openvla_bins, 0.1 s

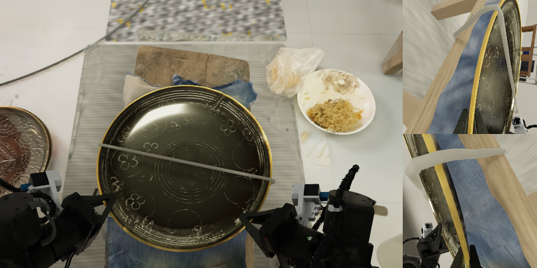R 81 152 634, -69 -19 70, 34 77 54, 5. L -169 122 655, 50 -37 78, 44 -67 -59, 6. Camera 942, 0 -46 -89

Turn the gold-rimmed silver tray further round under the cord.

132 124 130 128 124 121 0 132 132 126 129 124 121 0
